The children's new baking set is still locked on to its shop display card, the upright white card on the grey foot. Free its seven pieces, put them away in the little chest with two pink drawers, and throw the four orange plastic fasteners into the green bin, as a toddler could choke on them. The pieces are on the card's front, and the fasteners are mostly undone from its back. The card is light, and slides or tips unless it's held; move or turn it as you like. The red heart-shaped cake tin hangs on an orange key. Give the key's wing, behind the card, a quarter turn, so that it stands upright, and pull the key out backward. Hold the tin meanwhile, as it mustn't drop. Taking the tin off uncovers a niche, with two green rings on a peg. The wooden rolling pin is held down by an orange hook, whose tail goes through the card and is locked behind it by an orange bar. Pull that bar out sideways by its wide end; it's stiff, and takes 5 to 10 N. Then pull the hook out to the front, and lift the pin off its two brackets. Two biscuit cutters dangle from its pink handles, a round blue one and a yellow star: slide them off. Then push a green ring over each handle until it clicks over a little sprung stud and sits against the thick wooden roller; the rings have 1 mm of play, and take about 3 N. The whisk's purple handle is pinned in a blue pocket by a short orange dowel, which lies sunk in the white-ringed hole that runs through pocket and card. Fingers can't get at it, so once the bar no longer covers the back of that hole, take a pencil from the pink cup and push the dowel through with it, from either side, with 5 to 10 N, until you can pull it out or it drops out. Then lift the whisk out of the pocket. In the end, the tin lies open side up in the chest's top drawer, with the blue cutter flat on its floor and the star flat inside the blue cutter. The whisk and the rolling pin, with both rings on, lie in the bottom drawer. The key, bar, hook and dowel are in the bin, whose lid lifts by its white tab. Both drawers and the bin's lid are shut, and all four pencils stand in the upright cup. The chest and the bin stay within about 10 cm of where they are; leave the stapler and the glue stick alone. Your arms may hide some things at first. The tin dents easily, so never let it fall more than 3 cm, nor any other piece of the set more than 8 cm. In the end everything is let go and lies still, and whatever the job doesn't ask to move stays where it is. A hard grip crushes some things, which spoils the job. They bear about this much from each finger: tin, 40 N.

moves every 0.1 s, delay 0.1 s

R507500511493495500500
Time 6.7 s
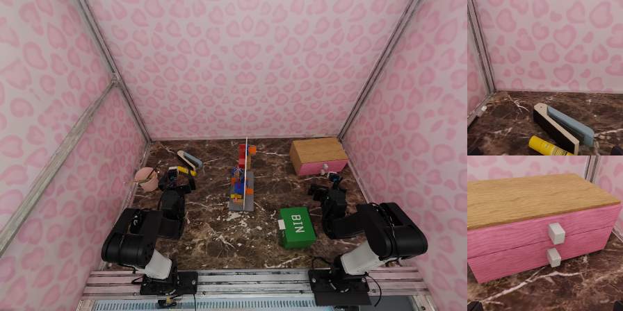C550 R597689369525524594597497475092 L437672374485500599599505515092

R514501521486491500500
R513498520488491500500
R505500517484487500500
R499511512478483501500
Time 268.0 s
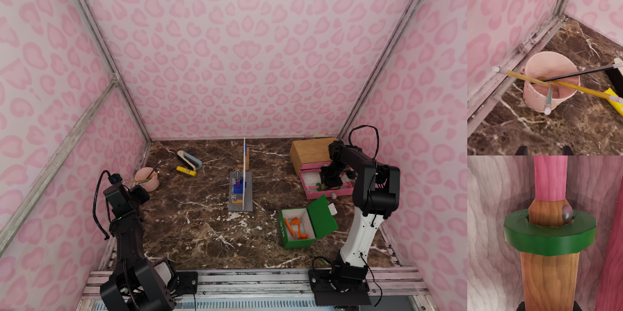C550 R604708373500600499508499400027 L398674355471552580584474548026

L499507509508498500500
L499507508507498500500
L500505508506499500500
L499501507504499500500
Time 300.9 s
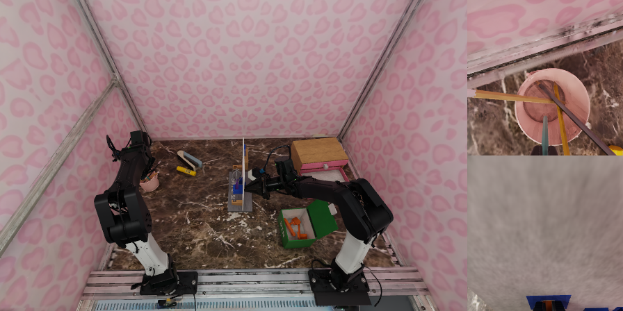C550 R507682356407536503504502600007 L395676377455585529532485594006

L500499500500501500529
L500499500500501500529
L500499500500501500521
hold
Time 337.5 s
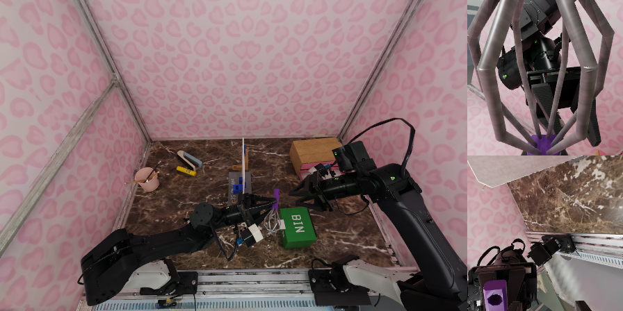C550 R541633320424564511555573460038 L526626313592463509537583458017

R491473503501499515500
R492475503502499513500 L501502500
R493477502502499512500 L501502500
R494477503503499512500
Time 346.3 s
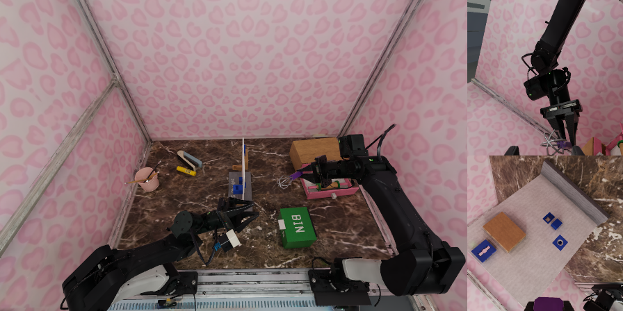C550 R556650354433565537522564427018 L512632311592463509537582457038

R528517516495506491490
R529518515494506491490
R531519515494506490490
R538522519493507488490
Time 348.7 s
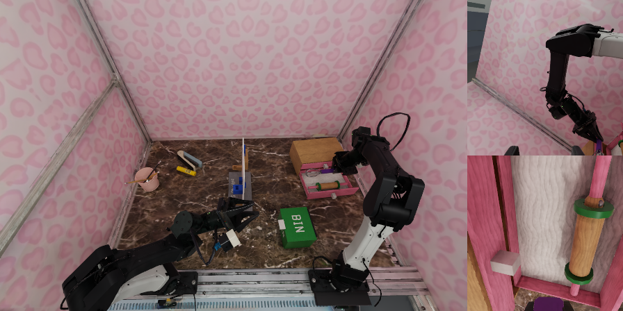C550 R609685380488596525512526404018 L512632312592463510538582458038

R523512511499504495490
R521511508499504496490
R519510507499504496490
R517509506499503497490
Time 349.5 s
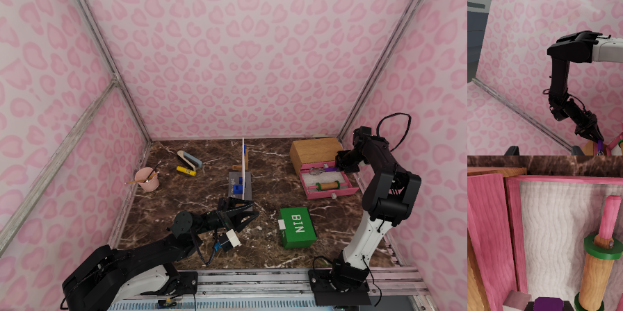C550 R616689385495596526511526404018 L512632312592463510538582458038

R512506503498503499490
R510506501498503499490
R509505500498502499490
R508506500498502499490
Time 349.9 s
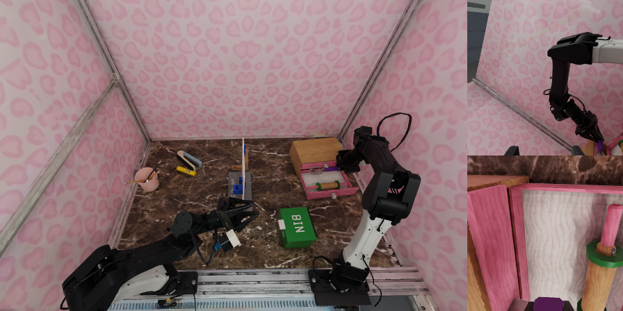C550 R617689386496597526510526404018 L512632312592463510538582458038

R508506500
R507505500
R505503499
R502501499
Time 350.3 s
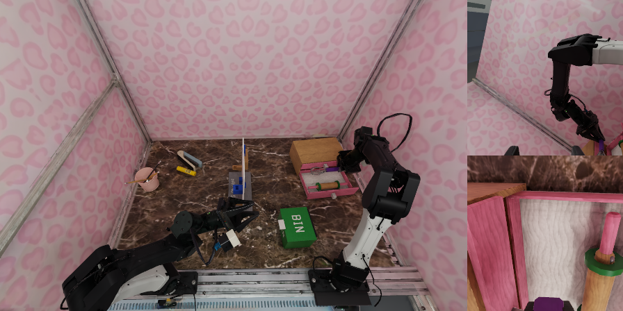C550 R619690386497597525509525404018 L512632312592463510538582458038

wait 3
R499507501
R499514504
R499522506
R499528508
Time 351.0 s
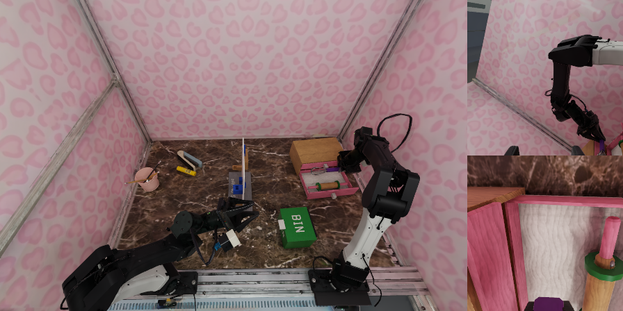C550 R620692386497597524508525403018 L512632312592463510538582458038

R499530506
R498528505
R498524504
R499516504
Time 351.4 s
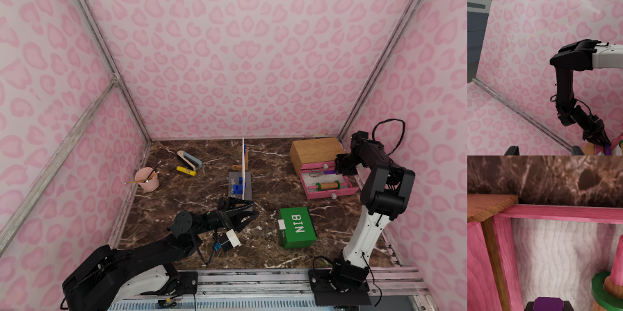C550 R620699388497597524508524403018 L512632312592463510538582458038

R498514503
R498514502
R497516501
R497517500
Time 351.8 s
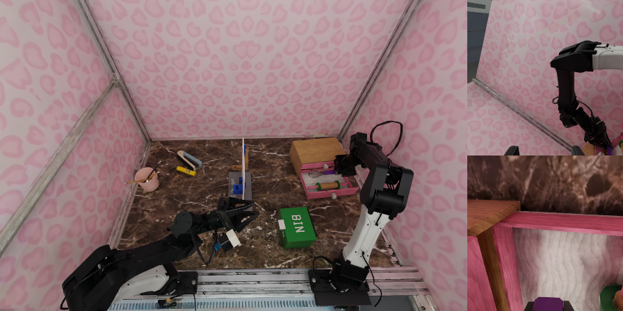C550 R621702389498597525507525403018 L512632312592463510538582458038

R496517500
R496516500
R496513500
R496510499
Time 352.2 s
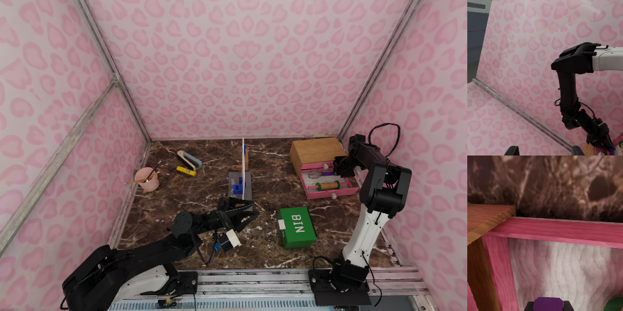C550 R621705390498597525507525403018 L512632312592463510538582458038

R495508499
R495508498
R495508498
R495508498
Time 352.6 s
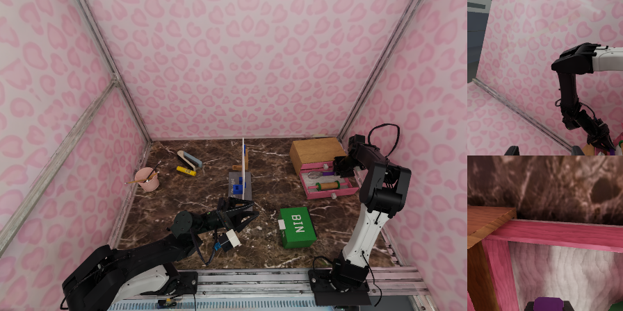C550 R621705390498597525507525404018 L512632312592463510538582458038

R495506498
R496504500
R498502500
hold
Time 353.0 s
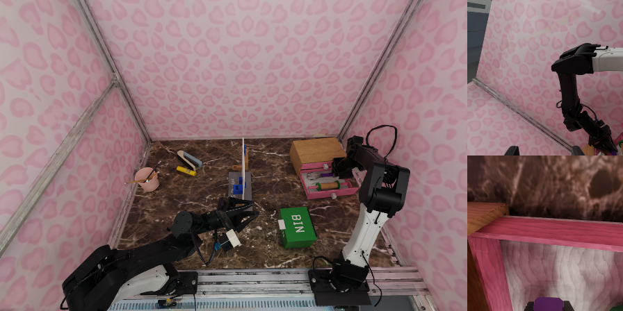C550 R620707389497597524508524403018 L512632312592463510538582458038

hold
hold
R500500499500500500514
R500500499500500500514
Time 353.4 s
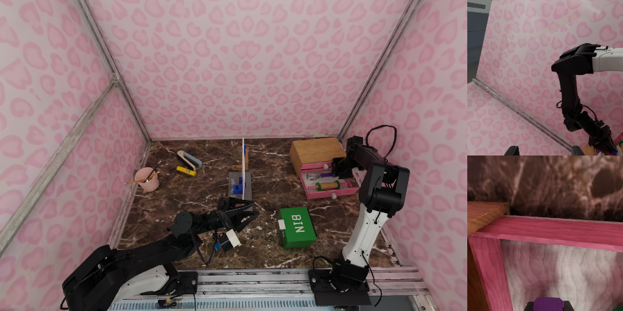C550 R620707389497597524508525403019 L512632312592463510538582458038

R500500499500500500511
R501499500
hold
hold
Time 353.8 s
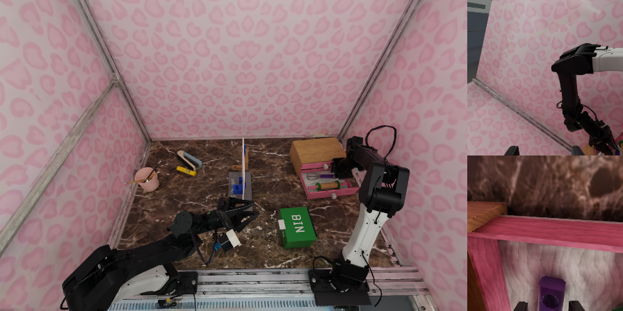C550 R620707389497597524508524403030 L512632312592463510538582458038

R501476494
R502454488
R502447485502495499500
R503441485507490498500
R504453485510483496509
R503468483511478495509
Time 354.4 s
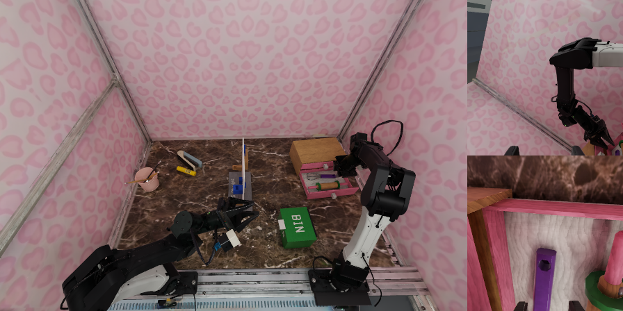C550 R620697386497597525512525404032 L512632312592463510538582458038

R500481481510475494506
R499484485512473493500
R500478489515472492500
R501473491517472491500
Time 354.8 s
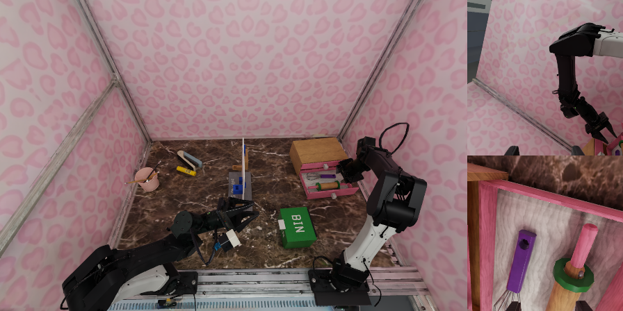C550 R619695378495596528533528410039 L512632312592463510538582458038

R501471491518471489500
R499472490518471489500
R498475489517472488500
R498477489517472487500
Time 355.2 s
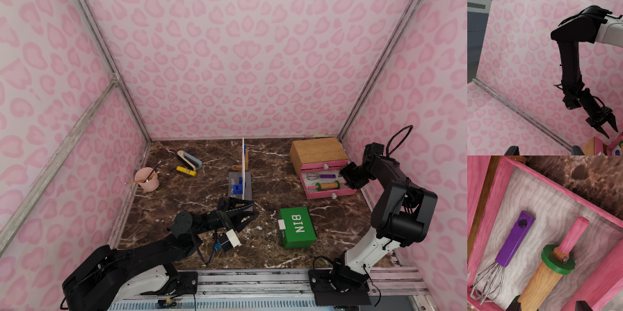C550 R619692372494592538556534424039 L512632312592463510538582458038

R497479489517472486500
R496480489517472486500
R496484489517473485500
R495486490518473485500
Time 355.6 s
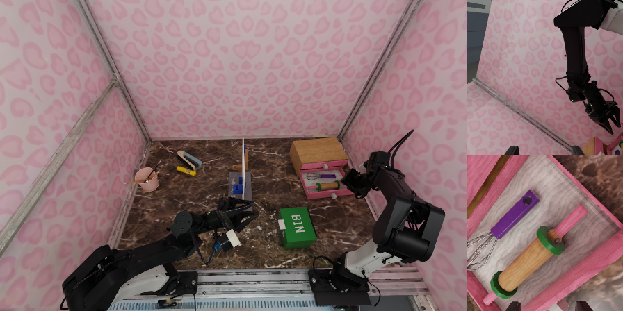C550 R618690365494589545575534443040 L512632312592463510538582458038

R495492490518473484500
R495494492518473484500
R494499493518474483500
R494502495519474482500
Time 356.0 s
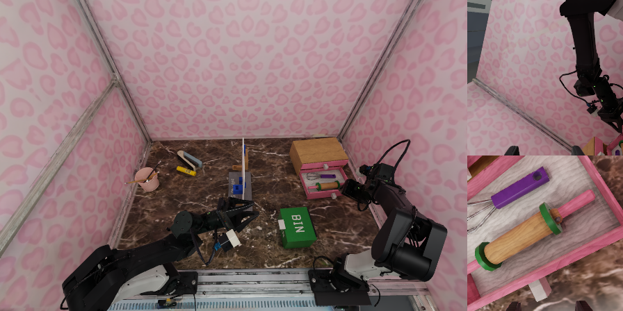C550 R615693358493585552589528465040 L512632312592463510538582458038

R493505497519475481500
R495505500518477482500
R497500504517481484500
R499496507516484486500
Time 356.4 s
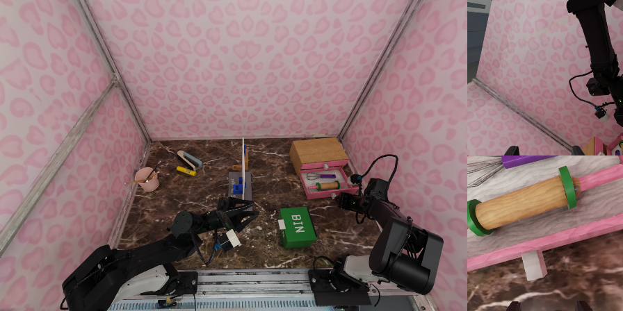C550 R612701352493581558597518487040 L512632312592463510538582458038

R500494509515487488500
R500493509514489490500
R501492508513490492500
R500492508512491493500
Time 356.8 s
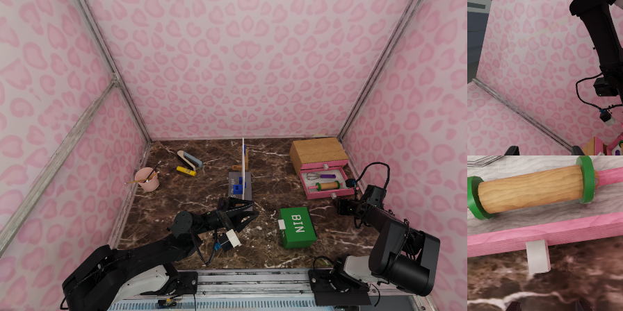C550 R611705351493578562599510498040 L512632312592463510538582458038

R500492507511492493500
R498494506510492494500
R498494506509493495500
R499491507508494496500
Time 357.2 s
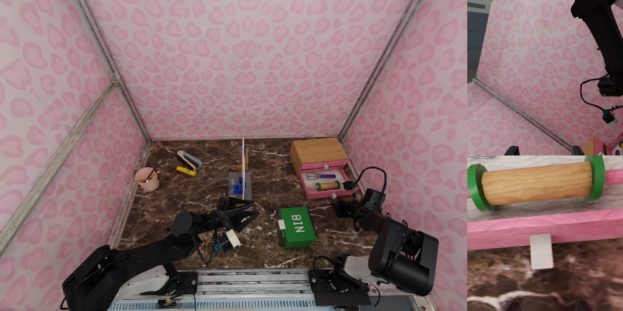C550 R611707350494576565600505504040 L512632312592463510538582458038

R500490508508495497500
R500489507507496498500
R500490506506497499500
R500491505505497499500
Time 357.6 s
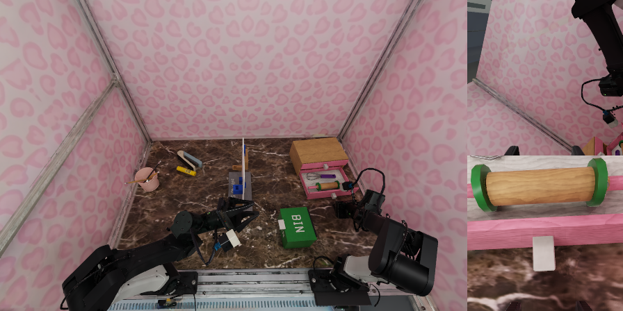C550 R611707350494574566600502506040 L512632312592463510538582458038

R500491505505497499500
R499492505505497499500
R499493504504498499500
R500495503
